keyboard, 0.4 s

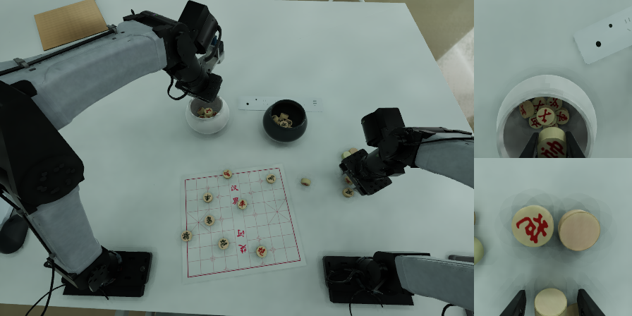R 320 544 167, 8 100 5, 45 0 -89, 48. L -83 446 384, 14 94 31, 90 1 -44, 25. Camera 561, -1 92 40, 100 1 0

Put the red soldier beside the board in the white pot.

L> a1 w1 x11
